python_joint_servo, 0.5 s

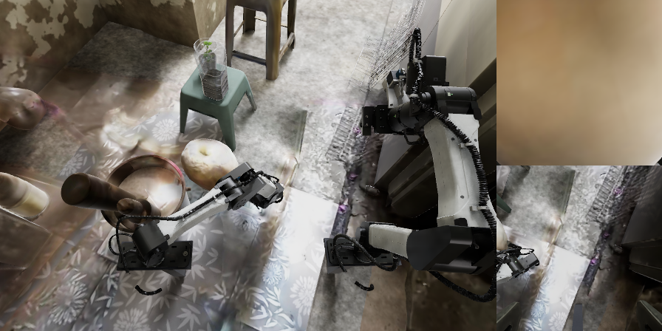R joints -5 70 79 -72 -3 -4, 271 -317 590, 46 0 -89, -1 -100 -1, 94. L joints -54 191 125 -50 -59 -120, 334 90 65, 56 68 -47, 78 -63 2, 94. Camera -158 30 1188, 47 0 -88, -2 -100 0
right.servo_j([-0.089, 1.213, 1.377, -1.255, -0.044, -0.065])
right.gripper.move(0.094)
left.servo_j([-0.936, 3.327, 2.186, -0.866, -1.028, -2.091])
left.gripper.move(0.094)

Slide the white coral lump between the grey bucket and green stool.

left.servo_j([-0.818, 3.416, 2.258, -0.949, -1.166, -2.089])
